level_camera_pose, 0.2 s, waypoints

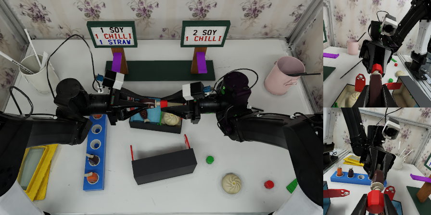R 9 532 309, -100 1 -1, -2 -20 98, 21. L -52 528 310, 100 -2 1, 0 -17 -99, 18. Camera 717, 0 87 49, 100 0 0
R502633327400501499498480598021 L487632328600498501500483401018

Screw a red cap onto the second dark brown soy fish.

R503632327400501499499479598016 L487632327600498500500483401012
